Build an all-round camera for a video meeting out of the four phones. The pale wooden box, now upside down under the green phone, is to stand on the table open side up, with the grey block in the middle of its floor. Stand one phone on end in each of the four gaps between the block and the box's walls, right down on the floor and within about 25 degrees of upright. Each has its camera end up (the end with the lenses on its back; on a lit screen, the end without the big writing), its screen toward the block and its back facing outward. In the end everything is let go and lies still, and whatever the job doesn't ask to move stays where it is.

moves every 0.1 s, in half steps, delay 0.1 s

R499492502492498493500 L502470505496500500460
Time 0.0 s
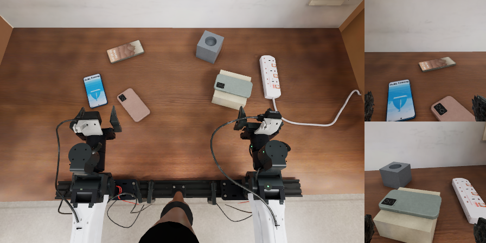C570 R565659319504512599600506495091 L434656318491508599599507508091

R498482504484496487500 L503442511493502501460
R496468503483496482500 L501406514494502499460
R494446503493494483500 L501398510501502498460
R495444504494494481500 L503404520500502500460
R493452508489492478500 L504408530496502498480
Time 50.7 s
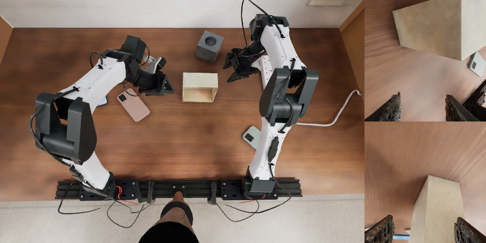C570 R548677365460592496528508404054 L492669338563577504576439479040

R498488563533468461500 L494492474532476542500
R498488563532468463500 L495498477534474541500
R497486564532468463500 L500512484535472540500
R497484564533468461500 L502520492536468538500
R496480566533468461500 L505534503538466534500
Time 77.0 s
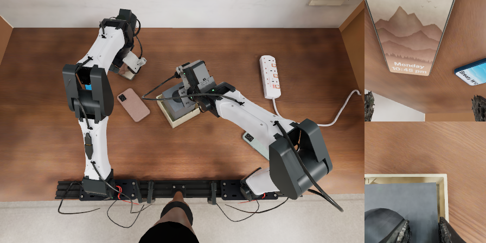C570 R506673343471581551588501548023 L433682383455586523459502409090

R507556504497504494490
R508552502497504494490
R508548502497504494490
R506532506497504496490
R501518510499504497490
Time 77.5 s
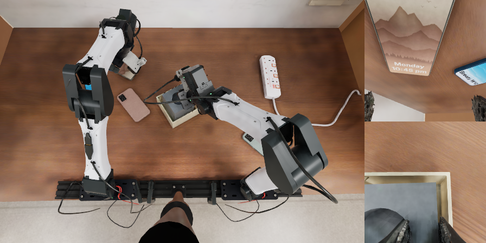C570 R506679344471580552588501548023 L433682383455586523459502409090

R501514510499504497490
R502516508497504496490
R502516508497504496490
R502516508497504496490
R502514508497504496490
R502516508497504496490
R501510510
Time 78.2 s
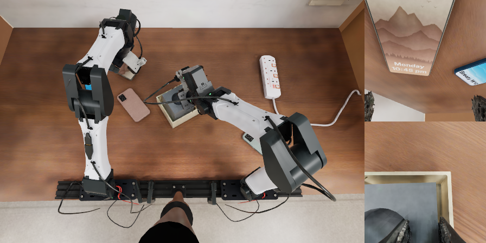C570 R506680344471581551588501548023 L433682383455586523459502409090

R501500510
R500492509
R498490508
R499494506
hold
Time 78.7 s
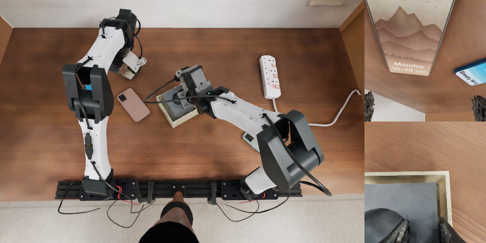C570 R506681345473581552588500547023 L433682383455586523459502409090

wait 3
R500506500
R500512500501502503490
R498514499
R503520495
R507530488
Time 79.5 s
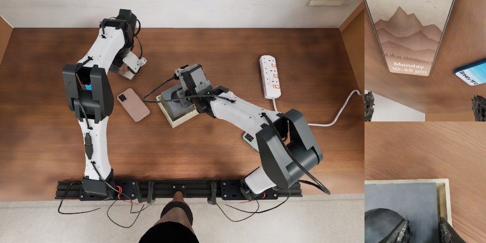C570 R505680347471579554589501546023 L433682383455586523459502409090

R508530486
R511530483493500496490
R511528483493500496490
R511526483493500496490
R510526482495500497490
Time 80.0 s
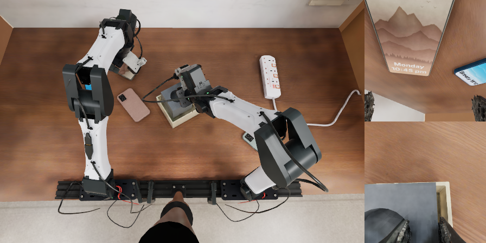C570 R504680347471579554589501546023 L433682383455586523459502409090

R510524482495500497490
R509520484
R505510491
R502504496
hold
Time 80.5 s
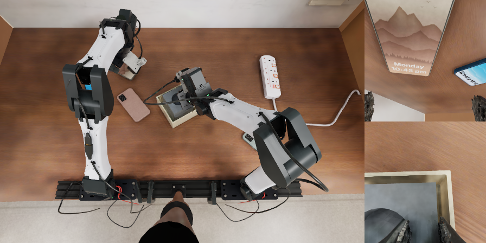C570 R506684345472581552589501546023 L433682383455586523459502409090

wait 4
R500498500500500500534
R500500500500500500534
R500500500500498500526
hold
hold
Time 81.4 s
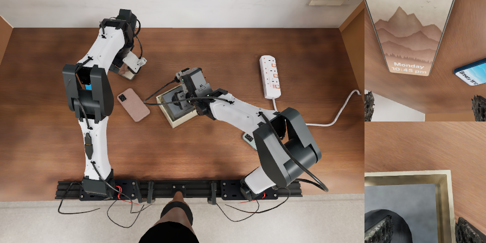C570 R506684345472580552589501546056 L433682383455586523459502409090

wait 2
R498470499504500502500 L526508498497506501500
R497440501507500504500 L551516498495512502500
R497408505512500507500 L573524496493518501500
R491408513516500509500 L561524497493516501500
R494408506514498508500 L544528499496512500500
